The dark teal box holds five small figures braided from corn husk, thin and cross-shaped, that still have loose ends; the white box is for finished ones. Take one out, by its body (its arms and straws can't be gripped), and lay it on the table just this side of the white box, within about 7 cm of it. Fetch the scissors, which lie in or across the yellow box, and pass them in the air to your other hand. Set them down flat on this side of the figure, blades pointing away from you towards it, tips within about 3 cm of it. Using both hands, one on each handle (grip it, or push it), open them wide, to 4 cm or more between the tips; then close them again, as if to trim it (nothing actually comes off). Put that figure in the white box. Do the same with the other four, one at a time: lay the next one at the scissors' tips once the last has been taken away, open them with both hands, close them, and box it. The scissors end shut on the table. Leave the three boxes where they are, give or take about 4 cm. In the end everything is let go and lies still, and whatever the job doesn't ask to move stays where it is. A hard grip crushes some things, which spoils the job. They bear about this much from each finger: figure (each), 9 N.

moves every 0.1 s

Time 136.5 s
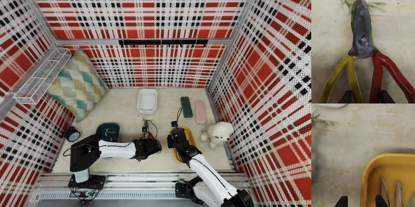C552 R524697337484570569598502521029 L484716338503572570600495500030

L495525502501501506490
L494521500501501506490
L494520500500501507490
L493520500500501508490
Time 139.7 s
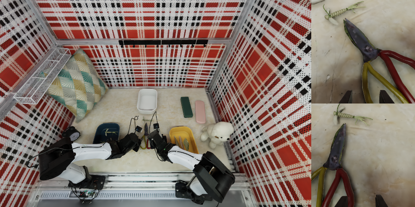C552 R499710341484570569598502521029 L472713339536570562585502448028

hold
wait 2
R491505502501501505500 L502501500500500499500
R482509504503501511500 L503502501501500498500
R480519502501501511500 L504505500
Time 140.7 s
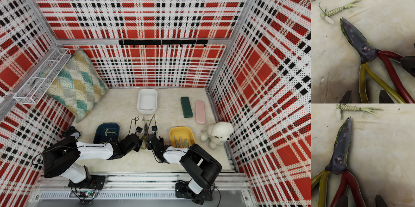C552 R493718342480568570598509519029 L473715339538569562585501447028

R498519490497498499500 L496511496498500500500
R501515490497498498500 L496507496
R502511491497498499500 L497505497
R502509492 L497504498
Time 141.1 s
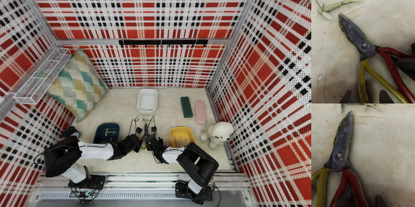C552 R492721342479569570598509520029 L473717339538570561585500447028

R502509492 L497504498
R502509492497499499500 L497504498
R502509492497499499500 L496504498
R501508492497499499500 L497504498
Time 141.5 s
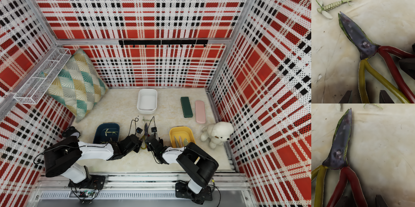C552 R493722341479569569598509520029 L473718338538570561585501447028

R501506494 L498502499
R500504496
R501504496
R501504496
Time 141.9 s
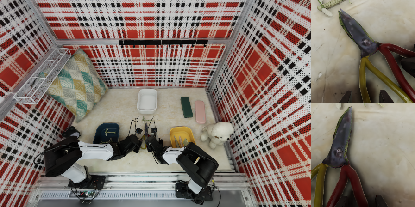C552 R493722341479569569598509520029 L473718338537570560585500447028

R501504497
R501504497
R501504497
R501504497
R502503497
R502503497
R502503498
R502503498
R502503498
R501502499499500499500 L502502502501500499500
R500501500500500500500 L503504503502499498500
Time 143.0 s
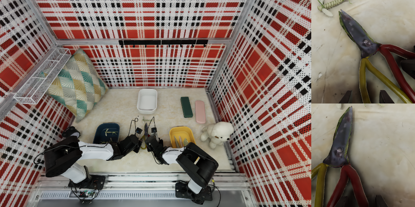C552 R493722340479569569598509520029 L473718338538570561585500447028

R500500500500500500472 L503507502
R500500500500500500472 L500509500500500500500
R499500500500500500488 L498508500500500501500
R499500501500500500488 L498507500500500502500
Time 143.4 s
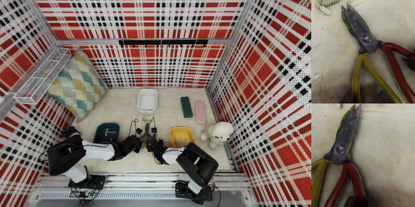C552 R493722340479569569598509520013 L473720339538569561585499448028

R499500501500500500488 L493512499501500507500
L488517497501501511500
L487513501502504510500
L487509503501508508500
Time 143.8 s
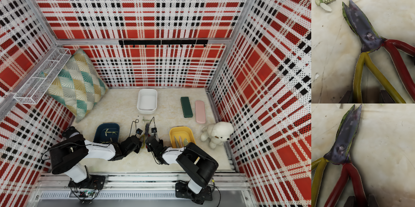C552 R493722340479569569598509520013 L472722340536570562585503447028

L483507507500509506500
L482505509500509505500
L484503508500510505500
L487501508500511504500
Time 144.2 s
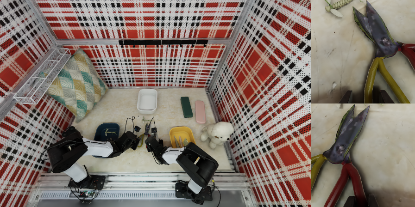C552 R493722340479569569598509520013 L468722345539569561582503443028

L486500510500507504500
L485498512500503503500
L489499506500502503500
L495499501500503502500
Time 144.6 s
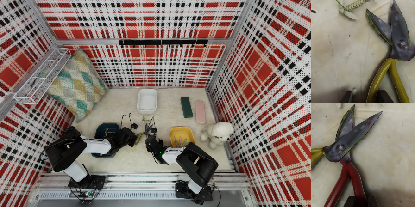C552 R493722340479569569598509520013 L464722349539569560582504442028

L498499498500503502500
L499499497500503502500
L499499497500502502500
L499499497500502502500
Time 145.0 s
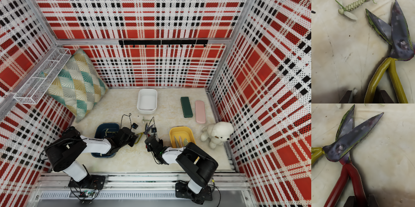C552 R493722340479569569598509520013 L464722349540570560581504442028

L499499497
L499499498
hold
hold
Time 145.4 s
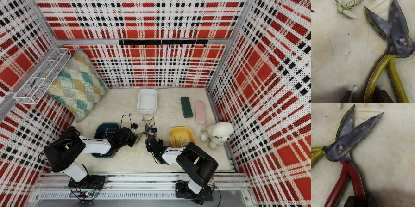C552 R492722340479569569598509520013 L463722349539570559580505440028

hold
hold
L512499491495504492500
R500500500 L524499482489508484500
L528499478487507483500
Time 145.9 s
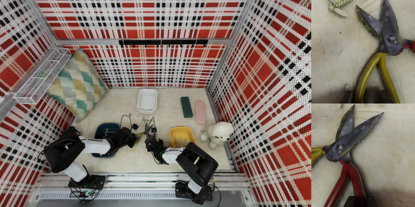C552 R492722340479569569598509520013 L466722346545571554578498437028

L527499479487504483500
L523501479490499489500
L521503477493497493500
L518504479496495498500
